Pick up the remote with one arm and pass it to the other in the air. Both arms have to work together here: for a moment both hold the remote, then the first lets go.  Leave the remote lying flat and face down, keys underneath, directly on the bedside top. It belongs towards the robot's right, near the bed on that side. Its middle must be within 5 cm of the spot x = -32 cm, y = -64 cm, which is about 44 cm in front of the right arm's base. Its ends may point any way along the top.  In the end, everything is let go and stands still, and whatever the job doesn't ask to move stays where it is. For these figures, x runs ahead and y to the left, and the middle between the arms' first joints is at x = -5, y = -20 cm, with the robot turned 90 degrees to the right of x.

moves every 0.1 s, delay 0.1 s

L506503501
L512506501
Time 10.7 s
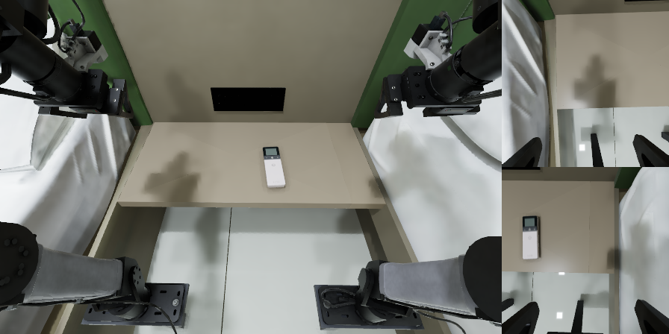C549 R573566341499587549600499503092 L428569344501588547600500498092

L525512503499499499500
L533515503
L533513503501497500500
L532511503502495500500
L531509503503494500500
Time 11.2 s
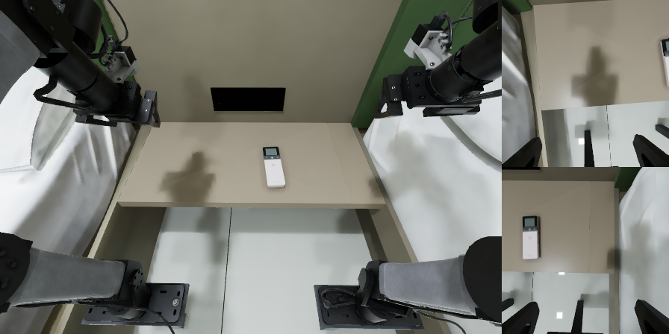C549 R573566341499587549600499503092 L442577345504591541600498493092

L533510504503493500500
L521506503503493500500
L521508505503493500500
L524512506503493500500
L532517506501495500500
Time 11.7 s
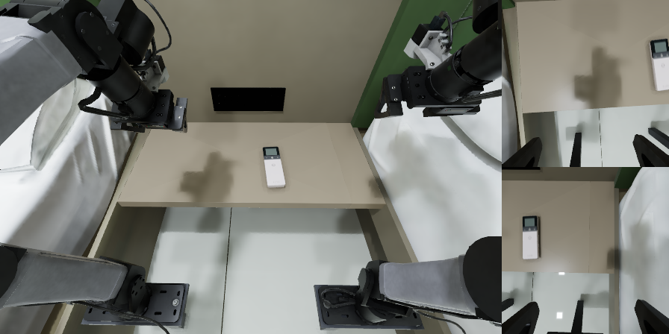C549 R573566341499587549600499503092 L455581346504591542600498495092

L524514506501495500500
L523515509501494500500
L526517509501494501500
L534520508500495501500
L524517507500495501500
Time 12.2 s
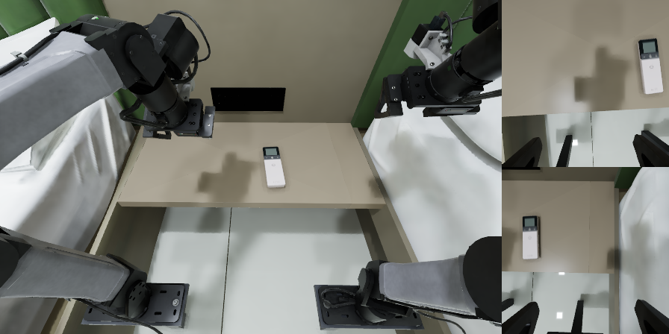C549 R573566341499587549600499503092 L470588347505591541600497495092

L522517508500494501500
L525517508501495501500
L533521508501496501500
L525516506501496501500
L523516507501495501500
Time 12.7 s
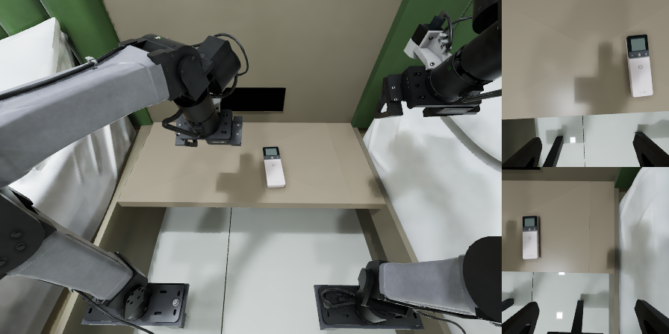C549 R573566341499587549600499503092 L482595349505592539600497496092

L525516508501495501500
L533520509501496501500
L537521511501497500500
L538516513502496499500
L535511514504496499500
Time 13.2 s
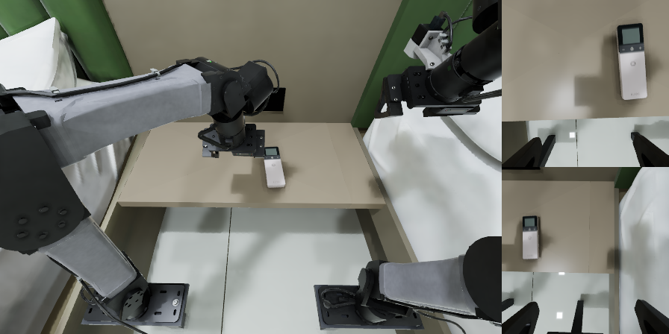C549 R573566341499587549600499503092 L494606350502594535600498498092

L535512514504496499500
L535515513503496500500
L529513512502496500500
L529515512502496500500
L528517512502496500500
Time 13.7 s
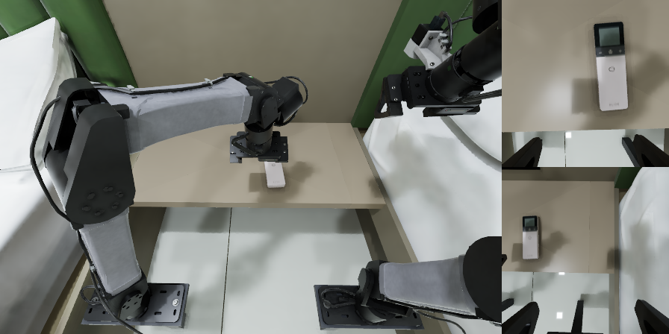C549 R573566341499587549600499503092 L507614353502594534600498500092

L522511510502497500500
L520513510502497501500
L517512509502497501500
L516510510502497501500
L513512508501497502500
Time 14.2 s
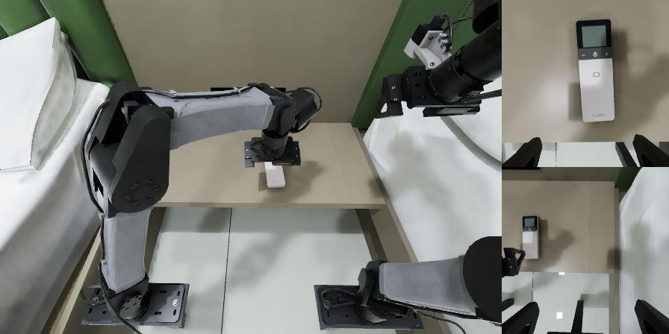C549 R573566341499587549600499503092 L515621355502594533600497502092

L510510508501497502500
L509509507501498502500
L506506505
L505505505
L505505505502498502500
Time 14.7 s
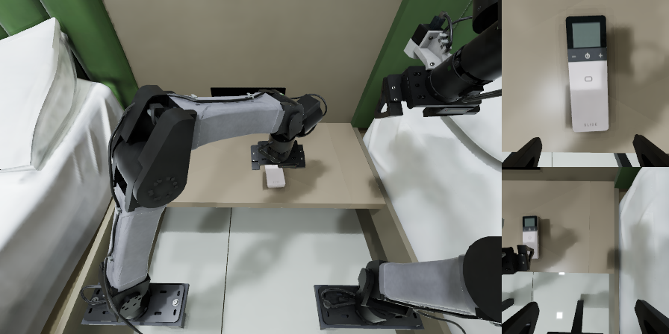C549 R573566341499587549600499503092 L518625357501595532600498503092

L505507506502498502500
L504506505501498502500
L502506505501498503500
L502505505502498503500
L501504504502498503500
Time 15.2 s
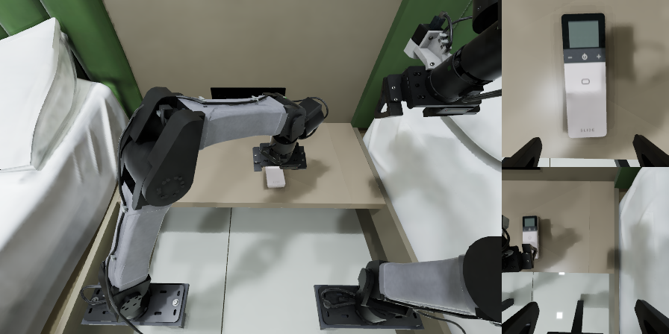C549 R573566341499587549600499503092 L519627358501595532600498504092

L500503504502498503500
L500501503502498503500
L500500503502499502500
L500500503502499502500
L500500503502499502500
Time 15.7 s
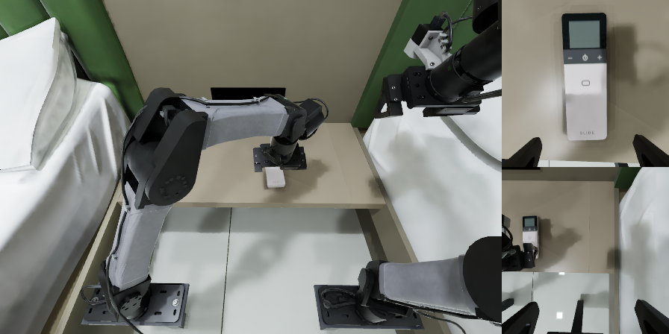C549 R573566341499587549600499503092 L519628358500595532600498505092

L501500503
L500501501
hold
L498501499
L498501499
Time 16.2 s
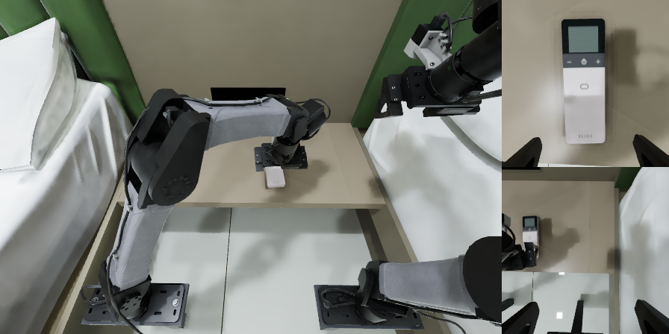C549 R573566341499587549600499503092 L520628359499594534600499506092

L498501499
L498501499
L498501499
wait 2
L499505501
L499508503
L498517506
L498524509
L499521508
